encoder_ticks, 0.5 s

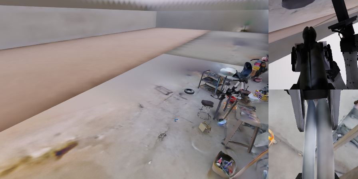R joints 103 108 29 32 53 22, 58 38 705, 69 58 -43, 71 -64 29, 33. L joints -25 108 38 -51 71 -36, 93 92 740, -55 -79 -27, 71 -61 36, 33. Camera 933 -3725 2513, -70 52 -49, 59 80 0
3223,3274,2377,2411,2655,2298,33,1766,3281,2479,1471,2860,1638,33

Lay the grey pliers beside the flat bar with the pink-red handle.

3222,3275,2375,2416,2654,2296,0,1766,3281,2479,1471,2860,1638,0
